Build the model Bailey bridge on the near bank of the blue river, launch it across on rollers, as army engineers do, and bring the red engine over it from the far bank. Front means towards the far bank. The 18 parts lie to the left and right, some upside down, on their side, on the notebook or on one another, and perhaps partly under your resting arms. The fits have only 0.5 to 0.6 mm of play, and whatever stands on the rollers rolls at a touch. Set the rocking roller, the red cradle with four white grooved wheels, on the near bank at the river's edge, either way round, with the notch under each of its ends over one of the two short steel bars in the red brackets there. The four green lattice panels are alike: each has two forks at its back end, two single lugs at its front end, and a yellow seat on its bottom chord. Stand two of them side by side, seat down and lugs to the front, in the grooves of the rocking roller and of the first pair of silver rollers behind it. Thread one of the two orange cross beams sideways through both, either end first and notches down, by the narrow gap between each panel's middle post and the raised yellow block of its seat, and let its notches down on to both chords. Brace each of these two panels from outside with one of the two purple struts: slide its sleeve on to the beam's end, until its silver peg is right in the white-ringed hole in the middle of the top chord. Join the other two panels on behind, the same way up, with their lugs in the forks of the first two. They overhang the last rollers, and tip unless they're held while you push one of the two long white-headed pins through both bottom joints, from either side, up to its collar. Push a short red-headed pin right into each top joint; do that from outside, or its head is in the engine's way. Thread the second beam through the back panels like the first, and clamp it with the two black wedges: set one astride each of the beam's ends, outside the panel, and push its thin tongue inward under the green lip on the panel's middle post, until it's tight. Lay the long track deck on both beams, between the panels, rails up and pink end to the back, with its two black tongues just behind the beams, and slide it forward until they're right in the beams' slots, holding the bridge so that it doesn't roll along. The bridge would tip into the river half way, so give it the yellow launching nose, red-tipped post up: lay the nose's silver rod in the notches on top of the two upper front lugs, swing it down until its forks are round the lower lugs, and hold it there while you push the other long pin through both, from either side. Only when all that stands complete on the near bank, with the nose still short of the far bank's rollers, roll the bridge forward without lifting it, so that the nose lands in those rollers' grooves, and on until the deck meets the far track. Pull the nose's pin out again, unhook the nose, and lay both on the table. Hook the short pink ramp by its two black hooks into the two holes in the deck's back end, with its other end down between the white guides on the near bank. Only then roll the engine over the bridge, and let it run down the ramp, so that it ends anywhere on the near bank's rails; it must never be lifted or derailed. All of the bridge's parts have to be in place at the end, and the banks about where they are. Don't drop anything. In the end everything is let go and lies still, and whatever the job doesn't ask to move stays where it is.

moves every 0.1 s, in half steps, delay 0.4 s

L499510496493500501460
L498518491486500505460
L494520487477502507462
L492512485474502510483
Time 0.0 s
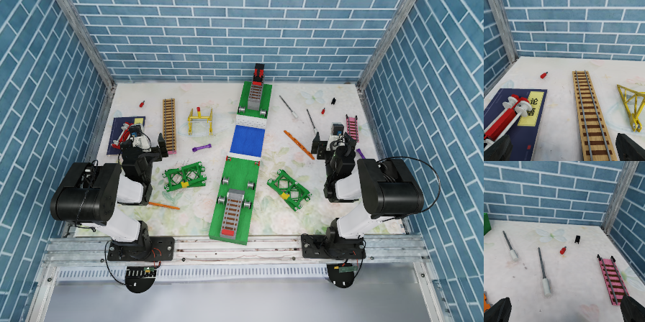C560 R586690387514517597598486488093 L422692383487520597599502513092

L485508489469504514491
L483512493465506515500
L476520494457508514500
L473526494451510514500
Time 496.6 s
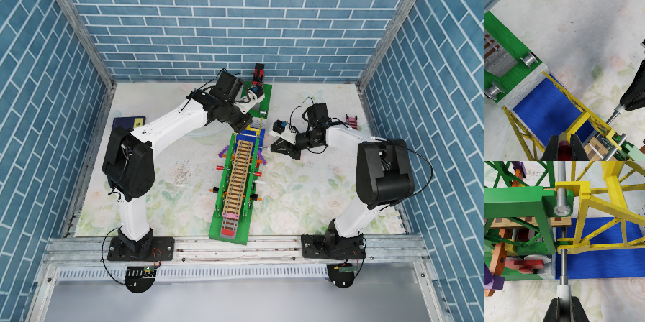C560 R532697374423562514519502598011 L512677389554576537557500418012

hold
hold
hold
R500500503
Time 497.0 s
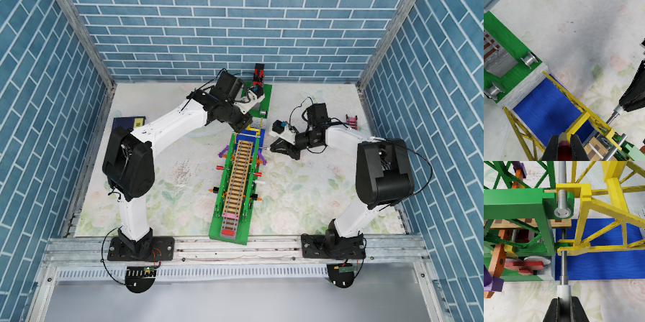C560 R531697374423562514519501598011 L512677389554576537557500418012

hold
R497498503
R495498504
R493498504
R493498504
R493498504
R492498507
R492498507
R490496506
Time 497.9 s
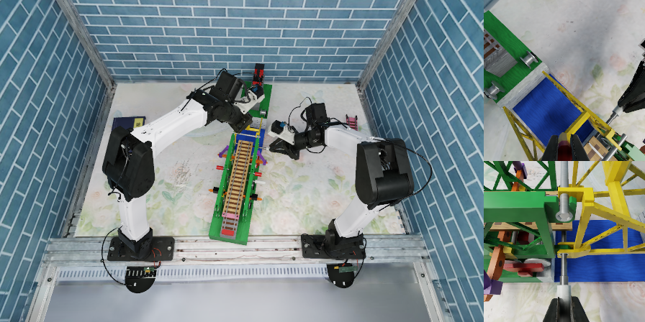C560 R531697374423562514518499598011 L512677389554576537557500418012

R490496506
R488496508
R490496506
R490498506
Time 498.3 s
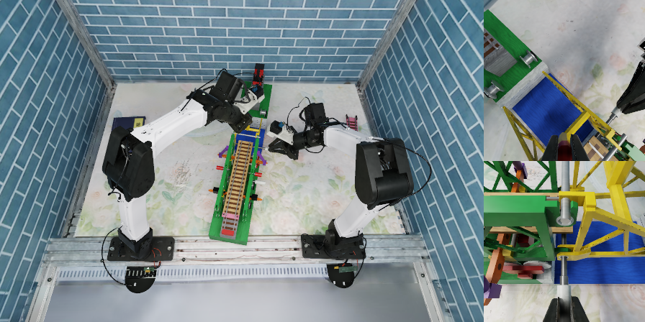C560 R530697374423562514517499599011 L512678388554576537557500418012

R491498505
R494498505
R494498505
R494498505
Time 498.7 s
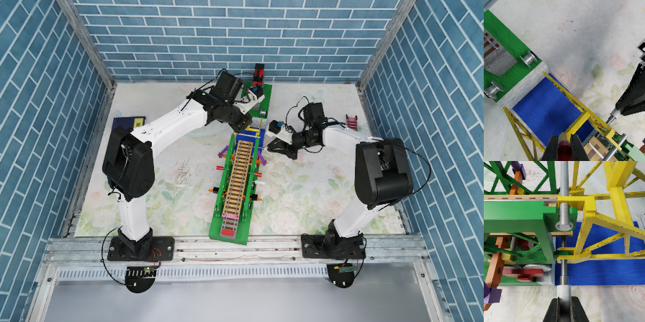C560 R529697374423563514518500598011 L512677388554576537557500418012

R494498505
R494498505
R495498504
R495498504
hold
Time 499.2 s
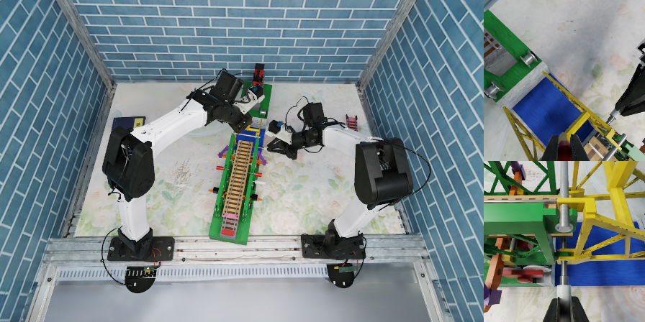C560 R529697374423563514518500598011 L512677388554576537557500418012

R503498503
R504498502
R504498502
hold
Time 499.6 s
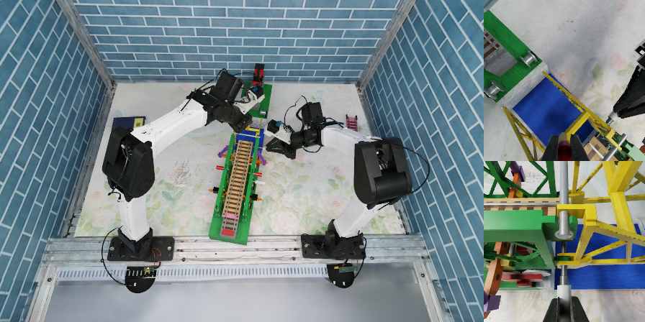C560 R528697374423562514518500598011 L512677389554576537557500418012

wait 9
R494498500
R491498502
R490498504501500502490
R488498505
R484500503
R483500505501500504490
R483500505
R487500503
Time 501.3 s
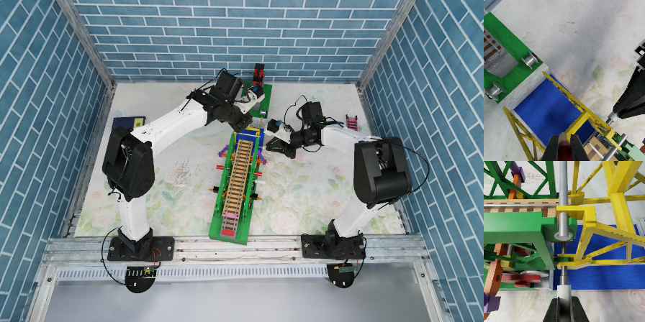C560 R528696375423562514518500598011 L512677389554575538557500418012

R487500503
R487500503
R487500503
R489500502
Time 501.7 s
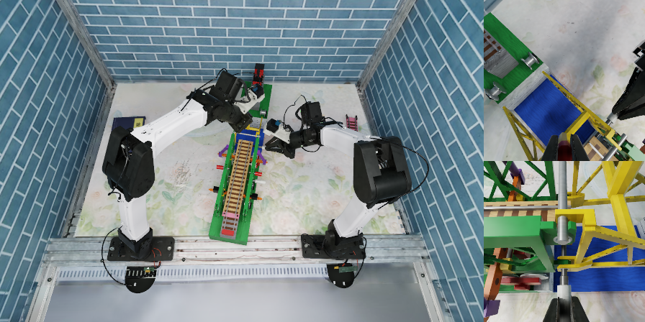C560 R527696375423562514518500598011 L512677389554575538557501418012

R491500502
R494500502
R496500501
hold
hold
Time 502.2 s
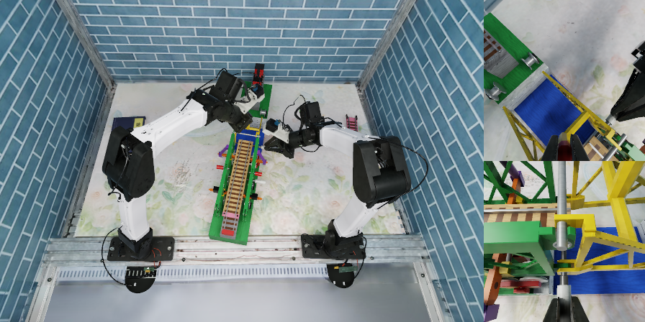C560 R526696375422561514518501598011 L512677389554575538557501418012

hold
hold
L502500499
R500500500500500500490 L503500497500500500490
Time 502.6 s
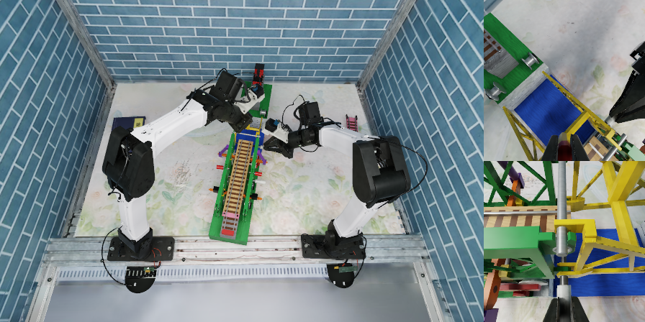C560 R526696375422561514518501598011 L512677389554575538557501418012

R500500500500500500520 L503500497500500500520
R500500500500500500520 L503500497500500500520
R500502500499500498516 L503500497500502500517
R520520499492506488500 L503500497
R527528498491510484500
R527528498491508484500
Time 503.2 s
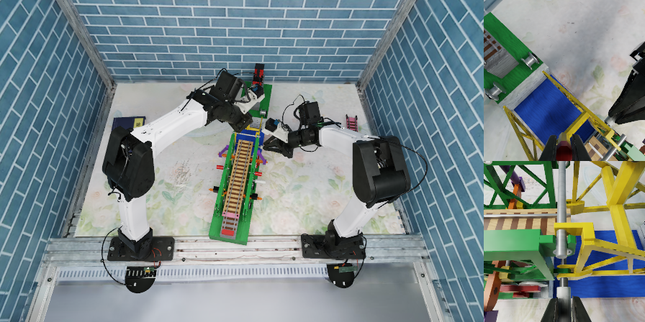C560 R524695376420558514517499599022 L512677389554575538557500418022

R523528496491508484500
R519524497492506485500
R516518500496506490500
R511510501499502493500
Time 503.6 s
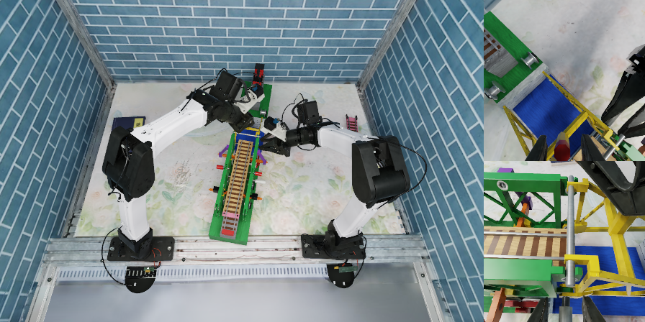C560 R522693375417555513515498599030 L513677389554575537558499418031

R510504499499500496500 L496498498
R510500494497500500500 L492498497500500503500
R518488490497498500500 L484488490
R525480486496498501500 L478478484497500503500
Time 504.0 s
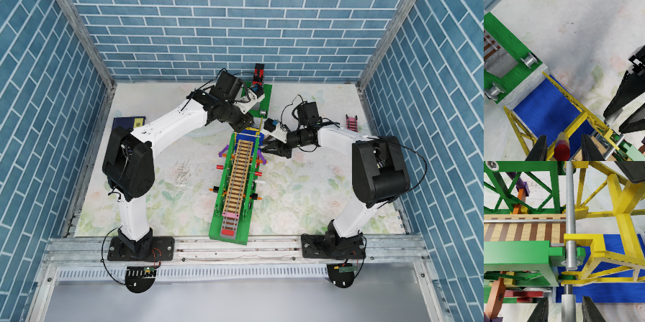C560 R524696375421560513517501598030 L513677389554575537557500418031

R518478487 L478476487
R527458492504498505500 L470450484502498499500
R537440494511498506500 L464428483506496495500
R530440498512496508500 L470434487506498495500
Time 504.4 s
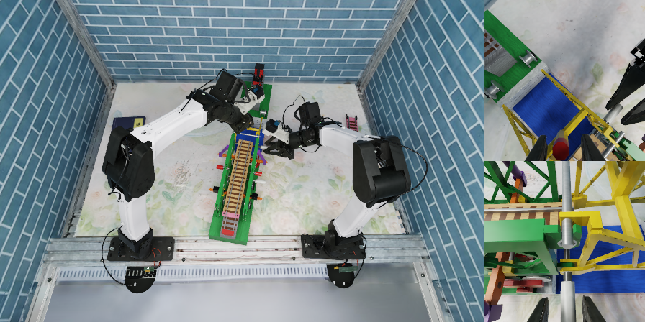C560 R527697374423562513519503598030 L512678388553577536556500417031

R512450495509494508500 L481452493505498496500
R492470488505492509500 L492478497
R487480485502492509500 L495496497
R487480488502494509500 L494498500
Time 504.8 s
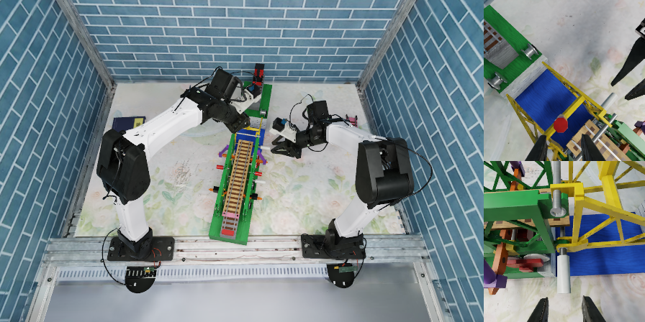C560 R534694375425564514521503598030 L508673386553577536557500418031

R485480489502494509500 L496496501
R488482492504496507500 L496496501
R490486495502496506500 L498494501
R493492495 L498494501
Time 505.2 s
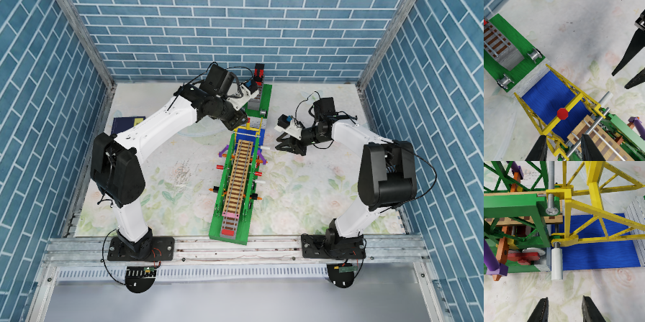C560 R536692375424564515521501598030 L507669385554576537557500418031

R496500498 L498494501
R499502498 L498494501
L498494501
L500494500
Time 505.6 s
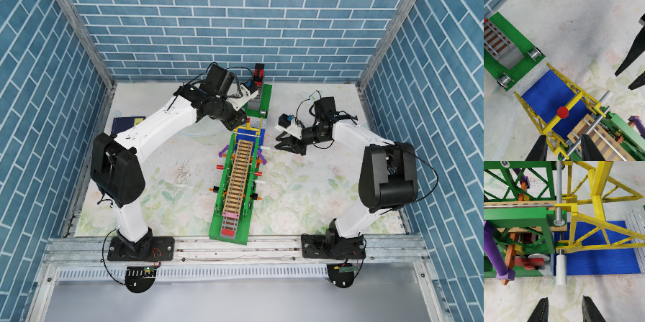C560 R535689374422561515519501598030 L507669385553576537557500418031

L500494500
L502496499
hold
hold
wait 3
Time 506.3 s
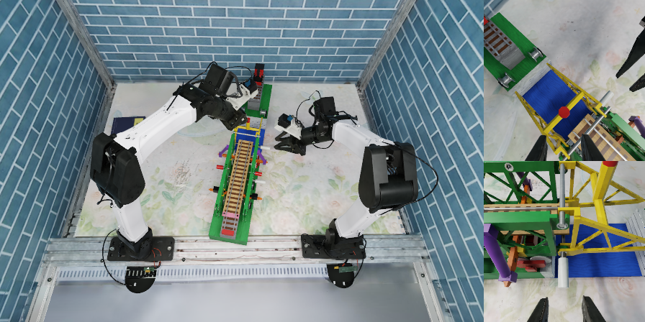C560 R534689374421560514518501598030 L507669385553576537557500418031

R509496498496508495500 L495498488494498502469
R516488497492514491500 L489494478487494506469
R532468494487526485500 L482470455475486508488
R549450492486538481500 L476452436468480509500
R558444497486544481500 L474454419465476512500
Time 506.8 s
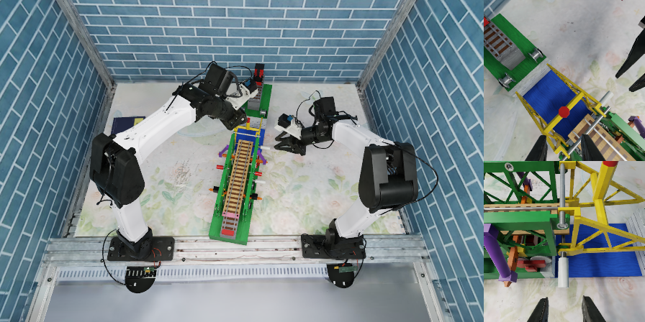C560 R534689374422560514518501598030 L506668385553576537557500418022

R562448499487544479500 L472468405463474516500
R565464502486544481500 L470482404463472519500
R567474500484542482500 L468492406466470519500
R568476499486544483500 L468496406470468521500
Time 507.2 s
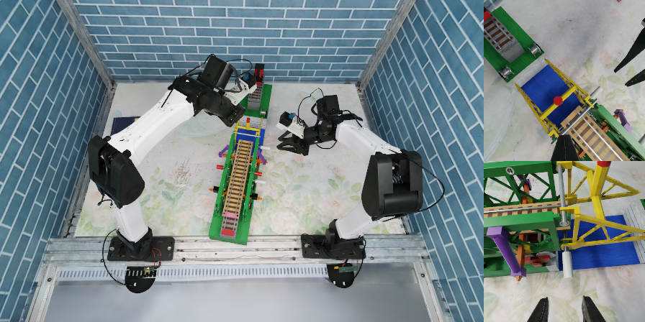C560 R537684372426565518527504596030 L505661381551579534561494421000

R569470500490542485500 L468496406473468521500
R569470500491544487500 L469496407477468520500
R568470502492544485500 L469500407480466520500
R567474500494544487500 L468506411482466521500
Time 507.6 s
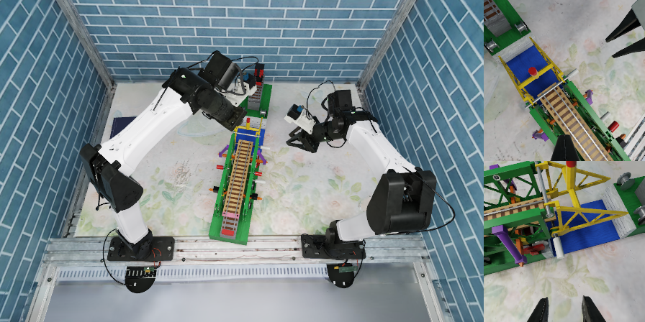C560 R545678371435571527543505590030 L504653367545585527569486429000

R565476502494544487500 L471512412486466523500
R566478503495544488500 L470518414489464523500
R563480506497544487500 L471520419493464522500
R559486507498544489500 L470530420496464522500
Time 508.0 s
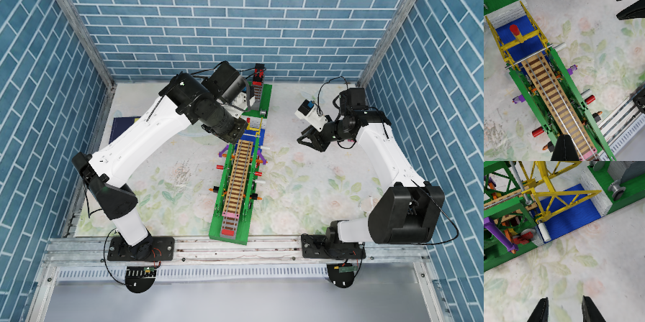C560 R553673370445576535559506581030 L503650351538590523577483439000

R555490508501542489500 L470540423498462523500
R552494511502542490500 L471546427500464521500
R542502508502534493500 L476552433503464519500
R532510506500528494500 L479556439506464516500
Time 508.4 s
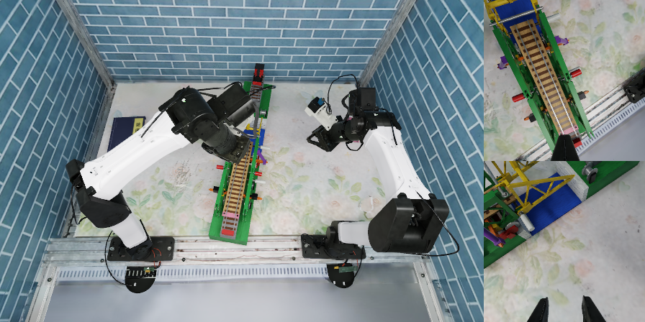C560 R561671369455580541572505569030 L502649336531593522584484448000

R527514506499522496500 L484558445509464513500
R522510510502518496500 L488564452512466511500
R518504511505514496500 L491570460515468508500
R516500512505512496500 L491576463515470508500
